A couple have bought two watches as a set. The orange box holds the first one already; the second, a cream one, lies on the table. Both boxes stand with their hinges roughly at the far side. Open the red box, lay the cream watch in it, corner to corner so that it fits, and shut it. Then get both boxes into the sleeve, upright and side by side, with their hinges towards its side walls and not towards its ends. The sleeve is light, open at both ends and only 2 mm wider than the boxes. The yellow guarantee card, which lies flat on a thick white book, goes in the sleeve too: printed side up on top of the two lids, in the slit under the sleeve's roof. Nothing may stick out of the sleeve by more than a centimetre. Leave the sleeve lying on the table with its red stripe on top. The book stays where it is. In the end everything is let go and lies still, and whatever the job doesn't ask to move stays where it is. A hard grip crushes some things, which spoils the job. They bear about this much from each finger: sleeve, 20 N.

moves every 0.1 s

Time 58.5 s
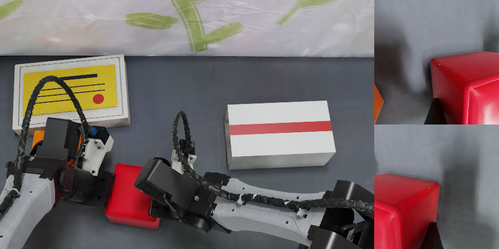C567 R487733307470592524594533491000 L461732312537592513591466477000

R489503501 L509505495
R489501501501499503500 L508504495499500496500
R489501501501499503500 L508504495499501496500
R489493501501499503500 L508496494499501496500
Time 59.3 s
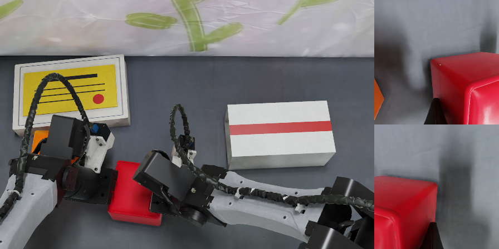C567 R489731310472594522595530491000 L462730313536592514592467481000

R499491536502490506500 L520496528499494496500
R498492537502488505500 L519497530500493496500
R497494536502486505500 L519497532500493496500
R497494536502485505500 L519496533501493496500
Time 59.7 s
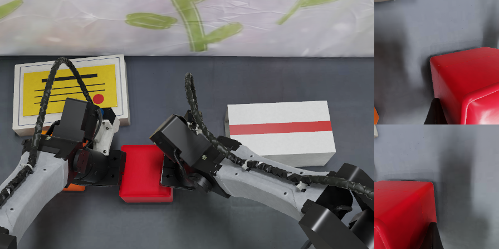C567 R493731321472593522595530494000 L465730321535592514593466487000

R497494533501485506500 L520496533502493496500
R493495522501486506500 L517496524502495496500
R492496517501487506500 L516496522502496497500
R492497514500488505500 L515496521502497497500
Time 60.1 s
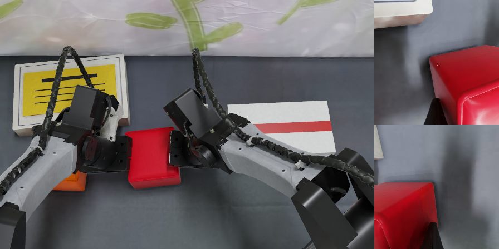C567 R495730330470593521595531501000 L468730327534592516594466494000

R493498515499489505500 L515496522502497497500
R492497513499490506500 L515495521503498496500
R490500507499491506500 L513499516503500496500
R489504500499492505500 L512502511503501497500
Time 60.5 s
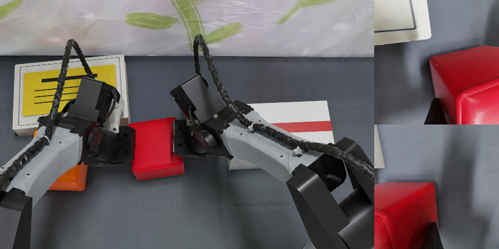C567 R496730336469593520595531506000 L469731332533593518594466499000

R489507497498493505500 L511504508503501497500
R489508497498495506500 L510505507503502497500
R488509498499495506500 L510507506503502497500
R488509498499496506500 L509510504502502497500
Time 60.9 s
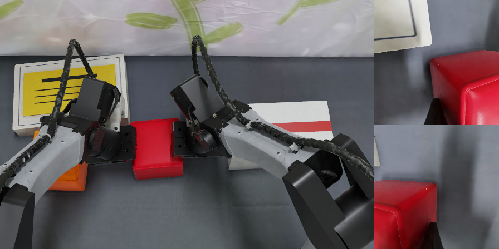C567 R497731336469593519595530507000 L469732333533593519594467499000

R488508497499496506500 L509509503502503496500
R488508497499496506500 L510507502501503496500
R489507496499496506500 L510505501501503496500
R489507496499496506500 L510504501501503496500
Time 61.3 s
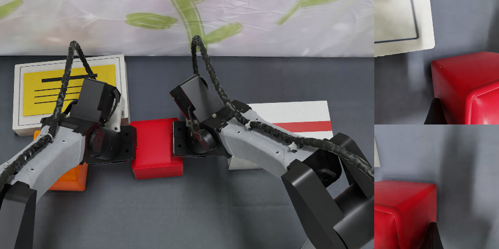C567 R496732336469593519595530507000 L469732334533593520594467499000

R489507496499496506500 L510504501501503496500
R489507496499496506500 L510504501501503496500
R489507496499496506500 L510503501501503496500
R489507496499496506500 L510502500500503496500
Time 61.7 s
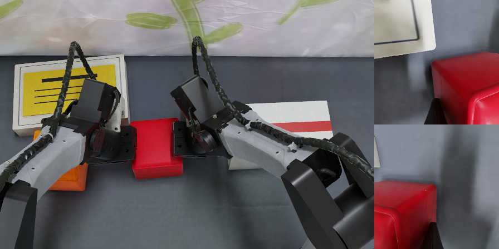C567 R496732336468593519595531508000 L469733334532592520594467499000

R489506496498496505500 L510502500500503496500
R489505495498496505500 L510502500500503496500
R489505495498496505500 L510502500500503496500
R489504495498496505500 L510502500500503496500
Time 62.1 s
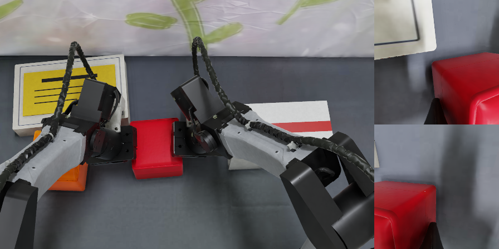C567 R496733336468593519595531508000 L469733334532593520594467499000

R489504495498496505500 L510501500500503496500
R490503495498496505500 L510500500501503496500
R489503495498496505500 L510500500501503496500
R490499495498497505500 L510497500501503496500
R490496496498497505500 L510493501501503496500
R490493496498497505500 L510490501501503496500
R490489497498497505500 L510486502501503496500
R490489502498497505500 L510486506500503496500
R490490505498497505500 L511487510501503496500
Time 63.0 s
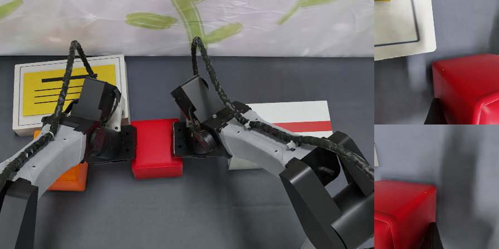C567 R496732336468593518595531508000 L469733334532593519595467499000

R491490509499497505500 L511488512501503496500
R490494506499497505500 L510494509501503496500
R489497504499497505500 L509497506501503496500
R489497502500497506500 L509497504501503496500
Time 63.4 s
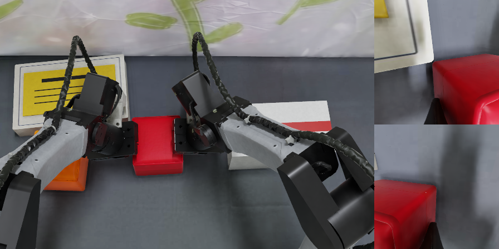C567 R497733338468593517595531508000 L470733336532593519595468500000

R489499502500497506500 L509499505502503495500
R489502502500497505500 L509500505502503495500
R489503502500498505500 L509501505502503495500
R489502502500498505500 L509500504502503495500
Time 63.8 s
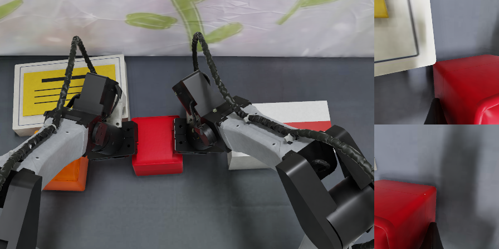C567 R497733338468593517595531508000 L470734336532593518594467500000

R489500501500498505500 L510499504503503496500
R489500501500498505500 L509499504503503496500
R489500501500498505500 L509499504503503496500
R489500501500498505500 L509499503503503496500
R490500501500498505500 L509499503503503496500
R490500501500498505500 L509499504502503496500
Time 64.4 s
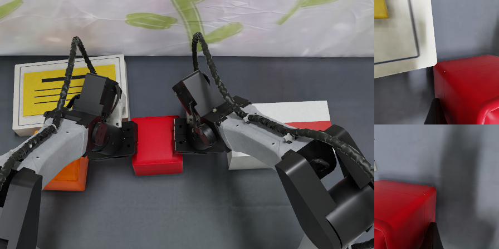C567 R497734338468593517595531508000 L470734336532593518594467500000

R490500501500498505500 L509498503502503496500
R489499501500498505500 L509498503502503496500
R495499501500498505500 L504498503502503496500
R500498501500498505500 L499497503502503496500
R505498501500498505500 L494497503502503496500
R510498499500498504500 L489497501501503497500
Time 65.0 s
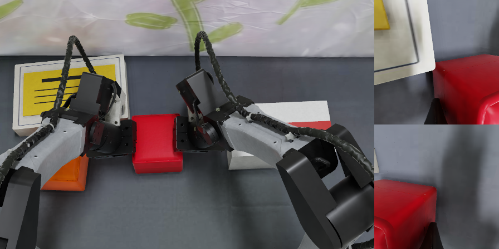C567 R497734339465592517594534509000 L470733337536591520593464498000

R510498497500498502500 L489498498
R508498495 L490499497
R509485495 L490488496499500503500
R510473495 L489476496499499504500
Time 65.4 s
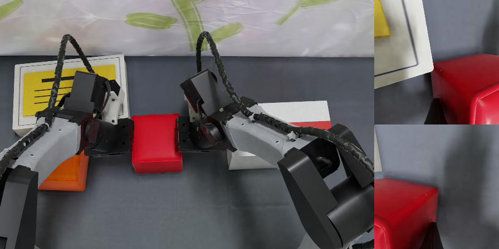C567 R496733339462591517592537511000 L470732337540590519592460495000

R510460495 L489462496499499504500
R510452497 L488452497500499504500
R513450497498502497514 L488453496501502504514
R516451494497502497505 L488458492500506504506
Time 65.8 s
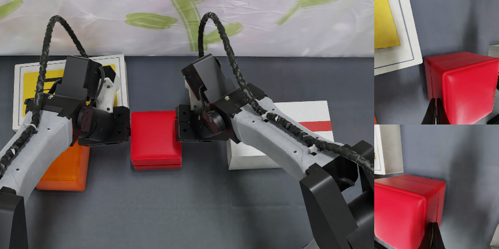C567 R497722340461590518592537511003 L469721339539589522592461494004

R528464492494510496506 L489471489502513504505
R539476491493516495500 L491481488504519505500
R551493488489523493510 L490491486505523506510
R556501488488527492506 L488495488507524507508
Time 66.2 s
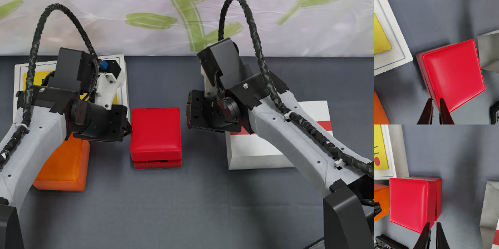C567 R503711342462590521592539499011 L469714338544588519589461475012

R556504487488528491510 L488494492509525506511
R557506486488528491507 L489495493510526506507
R558506486487529491510 L490495493510526506510
R558507486487529491506 L490496494510527506507
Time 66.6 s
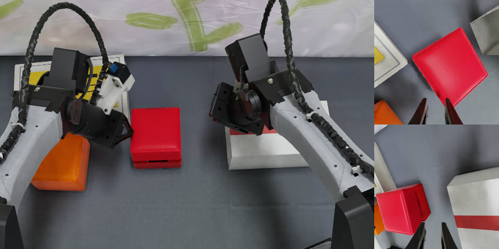C567 R515711343469592523590537476022 L469714337546587517581466453024

R557507484487529491510 L490497494509527506510
R556506483487528491507 L490499494509527505507
R555505482487528491510 L490501493508527505510
R555505482487528491506 L490502492508526505507
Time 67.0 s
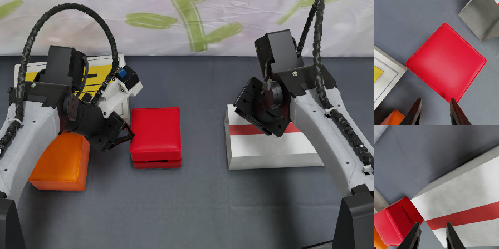C567 R530712344479595523580530448036 L469713337550586514564475427038

R554503482488528491510 L491501492508526505510
R554502483488529491507 L491501492508527505507
R554501483488529491510 L491501492508527505510
R553500484488528491507 L491502491507527505507
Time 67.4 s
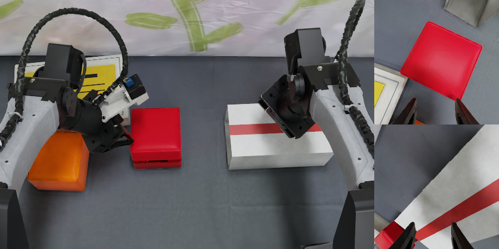C567 R543712344488597522564524427048 L469714336552585511543485411050

R552500485487528491510 L491502490507527505510
R551502484486528492506 L491501490507527505507
R551503483485528492509 L491501490507526505510
R551503481485528492507 L491501490507526505507
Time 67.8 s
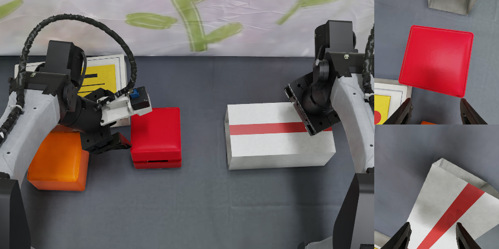C567 R555712345495598519546519413058 L469714337552585508521496402061

R550502480485528492510 L491501489503519504500
R549502479485528493507 L491500490500512504500
R548501479484528493510 L491500490498506503500
R548501478484528493507 L491499491496502503500
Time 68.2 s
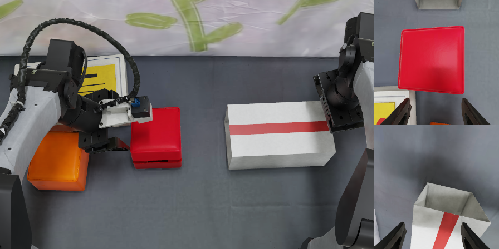C567 R570713346502599512518511402073 L469714336552585506505503400064

R534501478486520494500 L491500491496500503500
R521500476487513495500 L491500491495499503500
R510500475488507496500 L492500492495499503500
R508499477489505496500 L494500493496500503500
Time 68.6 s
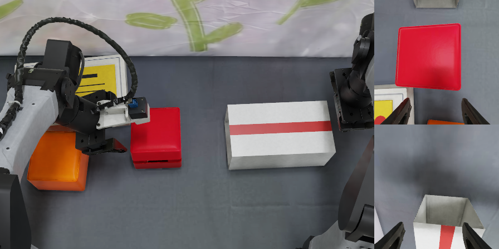C567 R575713346505600508507508401074 L468714335552586504505501400064

R507510478490503496500 L495501495497500503500
R507518478490503496500 L496502496498500502500
R505522479490502497500 L497502498
R502524481491502498500 L498501500
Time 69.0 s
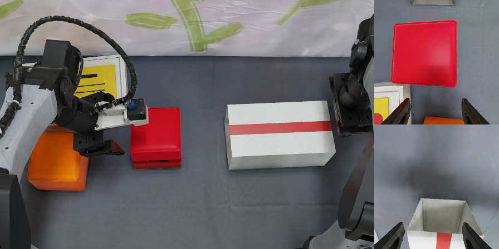C567 R575716345506600506506506400074 L467714334550586502505499400064

R501521483492502498500
R501518484493502498500
R501516484493502498500
R501515485493501498500
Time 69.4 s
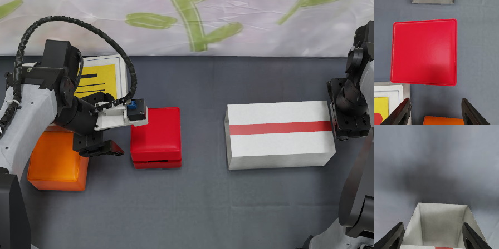C567 R575721344506600505504505400074 L466714334550587501505499400064

R498512484493501498500
R495509484493501498500
R493507483493501498500
R495505482493501498500
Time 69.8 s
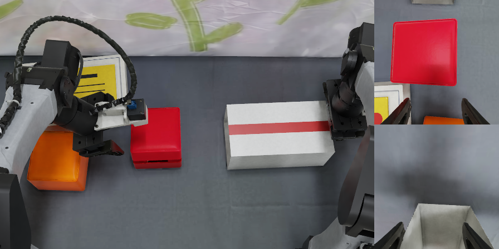C567 R574722345507600506505506400074 L466714334550587501505499400064

R498505482492501498500
R499504482492501498500
R499504482493501499500
R500504482493501499500
